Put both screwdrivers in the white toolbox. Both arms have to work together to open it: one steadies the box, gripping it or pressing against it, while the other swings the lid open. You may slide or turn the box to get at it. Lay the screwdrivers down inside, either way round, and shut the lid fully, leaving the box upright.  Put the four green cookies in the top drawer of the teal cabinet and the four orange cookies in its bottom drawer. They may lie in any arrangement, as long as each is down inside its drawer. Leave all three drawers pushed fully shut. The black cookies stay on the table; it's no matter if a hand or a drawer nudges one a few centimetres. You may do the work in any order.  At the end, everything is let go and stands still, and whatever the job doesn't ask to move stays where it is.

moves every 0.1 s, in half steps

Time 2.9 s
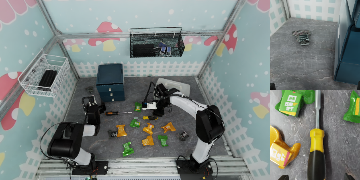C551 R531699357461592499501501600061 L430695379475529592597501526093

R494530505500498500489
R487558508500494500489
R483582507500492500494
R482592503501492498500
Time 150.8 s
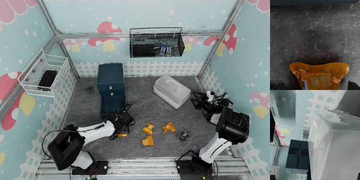C551 R604685385443509581521598503090 L477716338496592538600501507071

L503518511504504499500
L498516506
L494518500
L492520498
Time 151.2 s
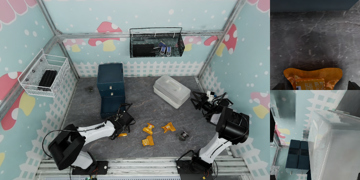C551 R604685385443509581521598503090 L478716339498592540600499507071

L492518498
L494514498
L498506499
hold
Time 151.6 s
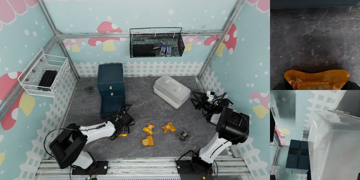C551 R604685385443509581521598503090 L477718339497592540600501506071

hold
hold
hold
L499500497500500500460
L498500499500500500460
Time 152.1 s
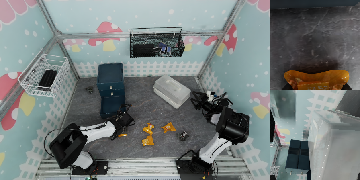C551 R604685385443509581521598503090 L477718339497592540600501506042

L500500500500500500460
L500498500500500500469
L500498500500500500471
L500498500500500500471
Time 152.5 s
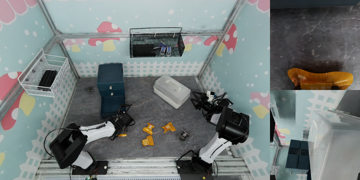C551 R604685385443509581521598503090 L477718339497592540600501506031

L500498500500500500471
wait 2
L502468494500502500490
L501436490500504500490
L506386508503526503490
L512348529505546506490
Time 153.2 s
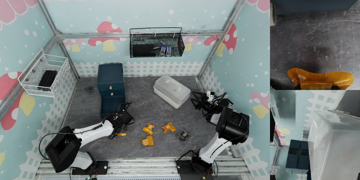C551 R604685385443509581521598503090 L477709339498591541600502501030

L512334550505574512490
L505342556502592520490
L495372557500608525490
L493394556498616527490
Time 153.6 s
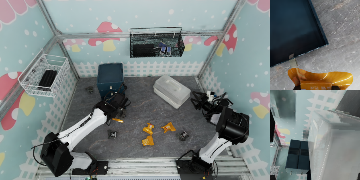C551 R604685385443509581521598503090 L477682353508589546593509465030

L485440560497620529490
L484472564498622527490
L473510567499622523490
L469528572501622517490
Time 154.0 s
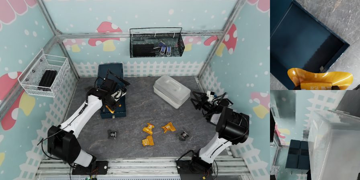C551 R604685385443509581521598503090 L468680366515592536563520425030

L471538573505614510490
L478538571506608506490
L489540562510594501490
L495542557511584497490
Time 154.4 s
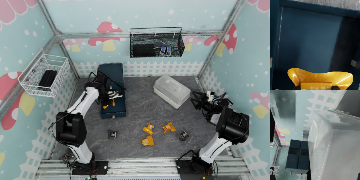C551 R604685385443509581521598503090 L459690376521595525522520405030

L504556539510562495490
L511566533511546491490
L519572525512530489490
L520582515508520488490
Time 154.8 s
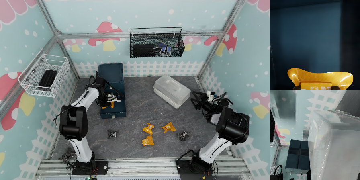C551 R604685385443509581521598503090 L457702379524595521502521402030

L520582515508512488490
L520578517508508488490
L521546521508504488490
L521518521508504488490
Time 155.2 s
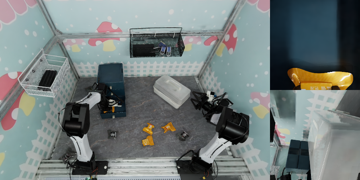C551 R604685385443509581521598503090 L457714378525595520499521402030

L519498519509504486490
L519494512506504487490
L519496506504504489490
L518496503502502488490
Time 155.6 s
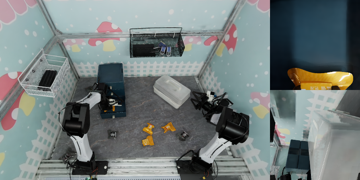C551 R604685385443509581521598503090 L458714380526594523499524403030

L515498500501502490490
L511500499500502492490
L507500498
hold
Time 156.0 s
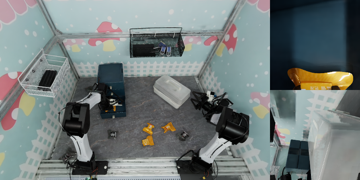C551 R604685385443509581521598503090 L460714380530592523499524403030

hold
hold
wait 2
L498500499499500502522
L498500499499500502522
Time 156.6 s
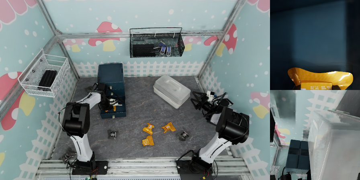C551 R604685385443509581521598503090 L460714380531592523499524403041

L498500499499500502520
hold
hold
hold
L495468496
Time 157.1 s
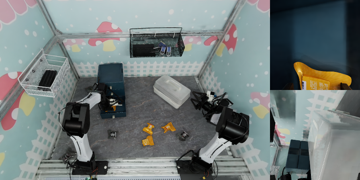C551 R604685385443509581521598503090 L460714380531592523499524403051

L490438493
L489402494
L491372501
L506370489504496499500
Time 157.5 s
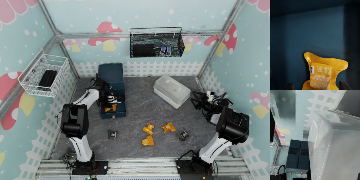C551 R604685385443509581521598503090 L459702381531592523499524403051

L520388471498494499500
L545424437489488501500
L568446419483482501500
L595456398481472500500
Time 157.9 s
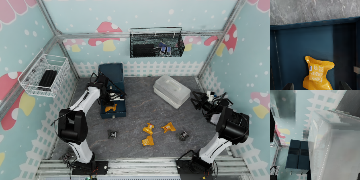C551 R604685385443509581521598503090 L467691374530593521501522402051

L606460384479464500500
L613470380477458499500
L618474386477454499500
L624488401479452500500
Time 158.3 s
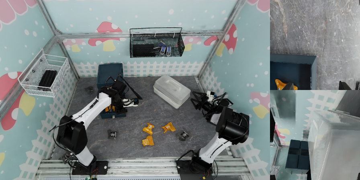C551 R604685385443509581521598503090 L489686355528595515511512401051

L628496412481452500500
L636504436485454502500
L645512458489456501500
L652528477491462501500
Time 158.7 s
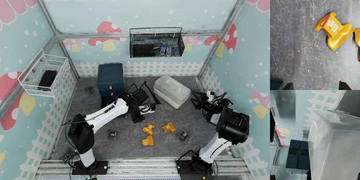C551 R604685385443509581521598503090 L513688342525596510524504403051

L654538484494466500500
L658538491496470499500
L659538494499472497500
L647534494499476497500
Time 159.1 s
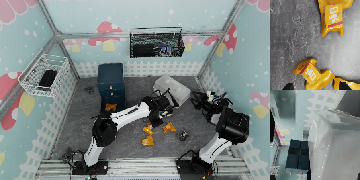C551 R604685385443509581521598503090 L540696339525596508532500405051

L630532493498478499500
L594526494499480502500
L565520493499484504500
L525512493500486506500
